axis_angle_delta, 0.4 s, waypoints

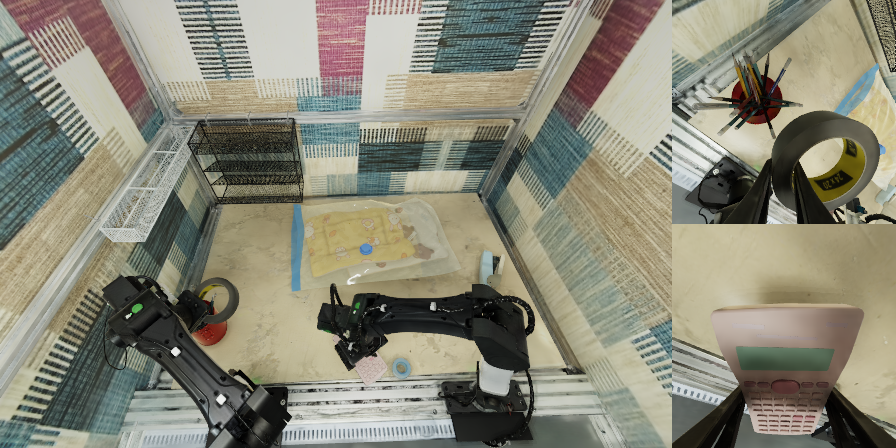R 104 7 61, -2 -3 -100, 54 -84 2, 76. L 156 397 224, 47 2 -88, 68 -64 35, 21. Camera -122 65 874, 64 0 -77, -3 -100 -2

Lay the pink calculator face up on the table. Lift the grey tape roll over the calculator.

right position: 4.6 0.4 0.2; rotation: 0.07 -0.04 -1.00 16.1; gripper: 6.9
left position: 3.7 -6.1 -3.0; rotation: -0.06 0.55 -0.84 5.6; gripper: 1.6
